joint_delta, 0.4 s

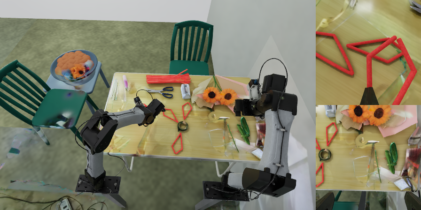R joints -12 77 97 -84 -6 -12, 273 -353 317, 46 1 -89, 1 -100 0, 92. L joints -40 109 71 -34 -35 -66, 370 125 75, 56 27 -78, 51 -86 7, 2. Camera -185 1 985, 57 3 -82, 5 -100 -1

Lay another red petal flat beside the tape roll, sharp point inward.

L448529590503538619498
